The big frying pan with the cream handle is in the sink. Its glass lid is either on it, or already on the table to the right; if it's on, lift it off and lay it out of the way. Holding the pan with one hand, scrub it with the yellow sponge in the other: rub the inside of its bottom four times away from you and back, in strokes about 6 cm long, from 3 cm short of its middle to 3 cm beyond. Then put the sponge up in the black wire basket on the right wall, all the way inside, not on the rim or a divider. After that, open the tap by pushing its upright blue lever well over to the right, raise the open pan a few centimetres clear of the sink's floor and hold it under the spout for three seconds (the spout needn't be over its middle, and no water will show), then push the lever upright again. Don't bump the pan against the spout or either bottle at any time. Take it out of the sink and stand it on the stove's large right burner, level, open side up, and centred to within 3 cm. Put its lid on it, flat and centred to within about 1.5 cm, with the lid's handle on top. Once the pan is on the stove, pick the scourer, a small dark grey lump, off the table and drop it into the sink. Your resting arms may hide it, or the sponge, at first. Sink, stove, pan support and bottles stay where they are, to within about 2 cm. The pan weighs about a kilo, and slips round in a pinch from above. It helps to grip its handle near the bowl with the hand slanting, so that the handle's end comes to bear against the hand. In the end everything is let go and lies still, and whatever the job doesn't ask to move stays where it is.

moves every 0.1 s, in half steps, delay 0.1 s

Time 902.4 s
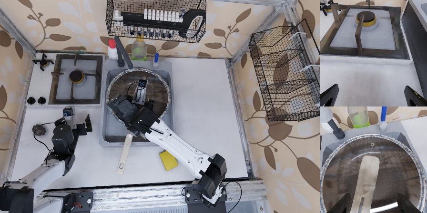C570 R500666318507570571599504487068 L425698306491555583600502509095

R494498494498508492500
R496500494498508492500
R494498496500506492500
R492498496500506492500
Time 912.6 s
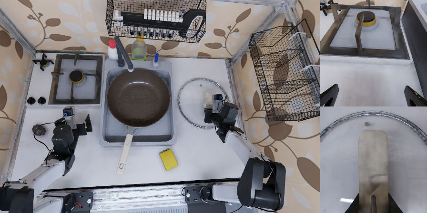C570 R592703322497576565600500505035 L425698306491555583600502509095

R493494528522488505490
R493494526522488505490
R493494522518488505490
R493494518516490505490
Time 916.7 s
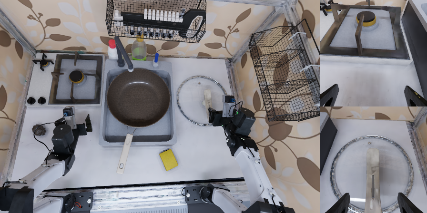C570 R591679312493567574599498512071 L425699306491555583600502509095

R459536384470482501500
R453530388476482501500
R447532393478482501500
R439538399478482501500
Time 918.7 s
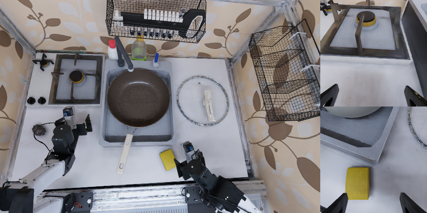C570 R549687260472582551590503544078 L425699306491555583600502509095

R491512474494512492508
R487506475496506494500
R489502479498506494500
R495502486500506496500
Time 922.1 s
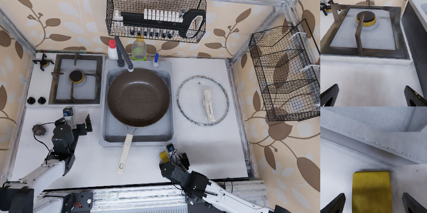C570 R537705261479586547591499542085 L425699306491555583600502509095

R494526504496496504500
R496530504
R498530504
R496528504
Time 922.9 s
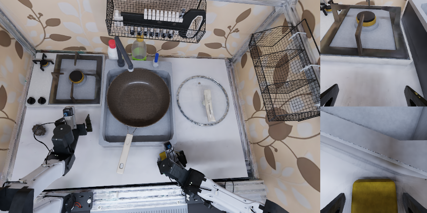C570 R535708263478585548590500543085 L425699306491555583600502509095

R504516494
R504516492
R504514494
R500508496
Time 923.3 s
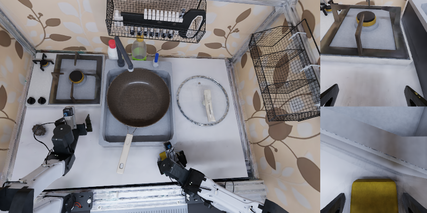C570 R536710263477586546590500543085 L425699306491555583600502509095

R500504498
hold
hold
hold
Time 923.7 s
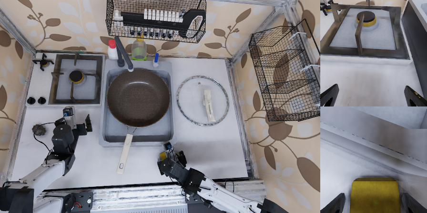C570 R536711263477586545590501544085 L425699306491555583600502509095

hold
R502500500500502500460 L516476493498502500500
R502500500500502500460 L531450487
R500500500500502500475 L535440488498502500500
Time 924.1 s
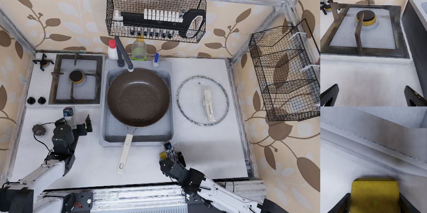C570 R536711262477586545590501544059 L426698305492555583600502508095

R496470494502498500490 L539440486496500500500
R491442488502496500490 L539464476488498501500
R487414483502494500491 L546474466482500501500
R484424489 L529484473486498501500
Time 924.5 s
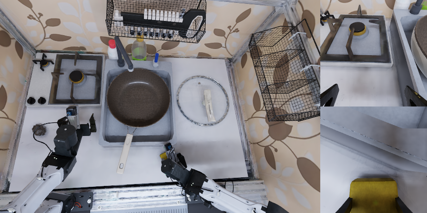C570 R535707262476586545589502545052 L435687304496554584600502504095

R491432488500496496490 L533482472486496501500
R497438482496494492490 L546484466486496501500
R489422479498492494490 L562476463486500501500
R480416493500490498490 L564472463486500501500
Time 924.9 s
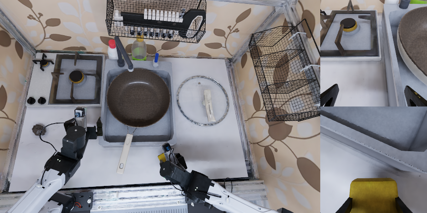C570 R531694260473586544587502550052 L446684299499560580600502499095

R480426503500486496490 L560478461484498501500
R483438511500484494490 L560484459482500503500
R481448529498478494490 L560490459478500503500
R478454547498476496490 L560496459476500505500
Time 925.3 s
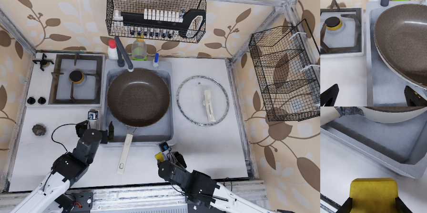C570 R528684261470585543584502554052 L457680295504564577600501494095

R473456557498474496490 L560502459476502507500
R467458562498470498490 L556506457476502507488
R465458566500466500490 L554506459478502507488
R465460572500466502490 L556504461478502505493
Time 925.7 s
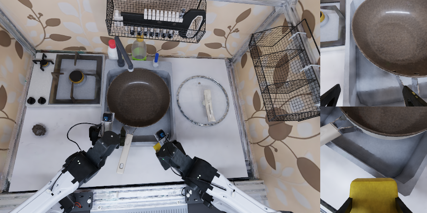C570 R525679272469586540580501560052 L470679290508572569599500488087

R470468551502470502490 L538504468484500505500
R465468554502470504490 L540502468484500505487
R463468560502470504490 L546502464484502505487
R460464578502470504490 L562500463482504505493
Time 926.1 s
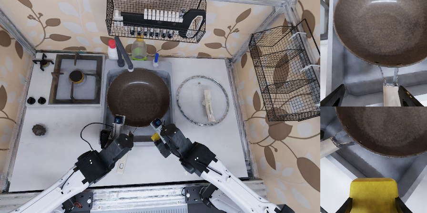C570 R522676285465587535572501569052 L481679285510578562599500484071

R467472557502474504490 L543500470486502505500
R468480551502474504490 L515502481490498506500
R467486555500472504490 L493504486492496506500
R462488576500472504490 L490504490494498504500
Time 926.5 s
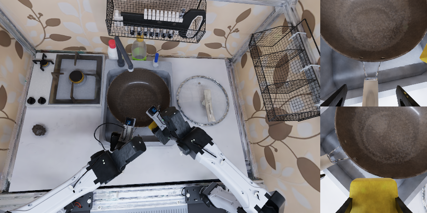C570 R518674294462587533566501575052 L488678283511580559598499482071

R471490555500476504490 L494500492
R470500549500476502490 L496500494
R468504549500474502490 L494498494
R463508566500474504490 L496498496
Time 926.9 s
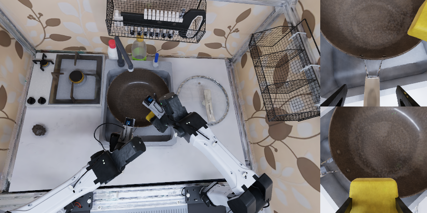C570 R515675305460587529559501581052 L487679282510581557598500482071

R471508553500478504490 L498498498
R476508541500480504490
R474502533500480504490
R472500535500482504490
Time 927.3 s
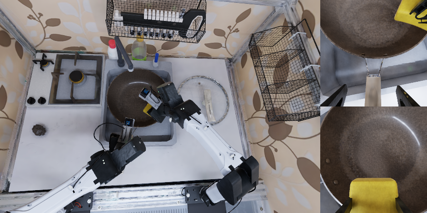C570 R512678315458587526553500585052 L487679281509582557598501483071

R476506531498486504490
R483506521498488504490
R485504515498488504490
R485500513498490504490
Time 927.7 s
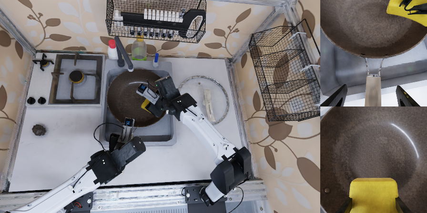C570 R509680320456587524548500588052 L487679281509582557598501483071

R483498515498490504490
R483500515498490504490
R485502513496492504490
R488502507496492504490
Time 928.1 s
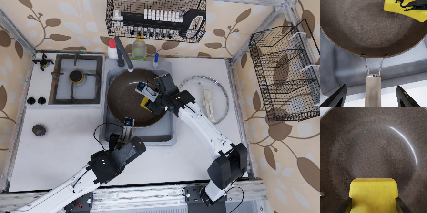C570 R508681323455586523546500589052 L487679281509582557598501483071

R490498504496494504490
R490496500498494504490
R490494500498496504490
R490494500498496504490
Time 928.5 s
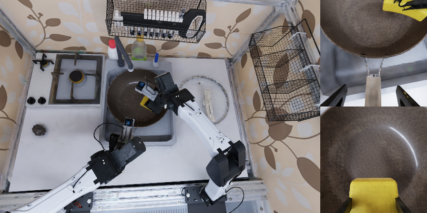C570 R508682324455586522545500589052 L487679281509582557598501483071

R490494500498496504490
R492496498
R496500498
hold
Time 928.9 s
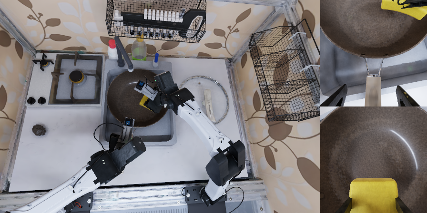C570 R507681324453586522543501590052 L487679281509582557598501483071

hold
hold
hold
hold
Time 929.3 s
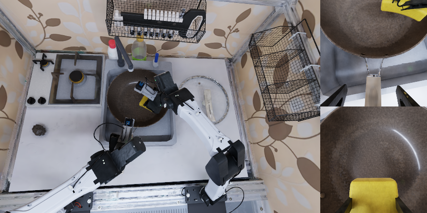C570 R507681324453586520543502590052 L487679281509582557598501483071

R494526494
R489556487
R487564483
R478572495
R461568512
